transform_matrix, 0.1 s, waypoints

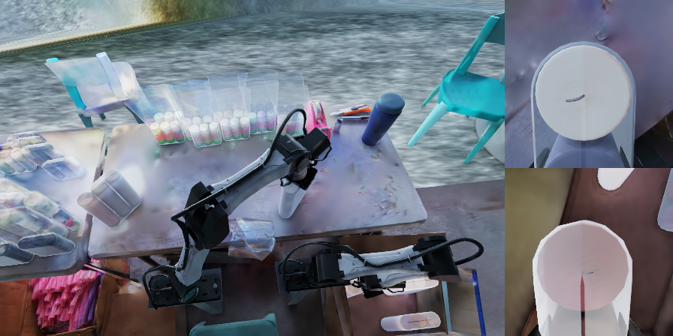R -13 -443 -233, 6 -24 -97, -98 -17 -1, 47. L 264 -179 176, 25 -21 -95, -64 -77 0, 48. Camera -148 -11 941, 52 -3 -85, -10 -99 -3
right matrix: 0.165 -0.985 0.055 -0.013 -0.956 -0.174 -0.235 -0.443 0.241 -0.014 -0.970 -0.233; gripper: 0.047
left matrix: 0.725 -0.643 0.248 0.264 -0.608 -0.766 -0.208 -0.179 0.324 0.000 -0.946 0.176; gripper: 0.048

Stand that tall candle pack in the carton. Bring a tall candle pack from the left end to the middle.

right matrix: 0.176 -0.984 0.033 -0.011 -0.969 -0.179 -0.172 -0.416 0.175 -0.002 -0.985 -0.254; gripper: 0.003
left matrix: 0.726 -0.643 0.245 0.264 -0.610 -0.766 -0.203 -0.177 0.318 -0.002 -0.948 0.169; gripper: 0.005
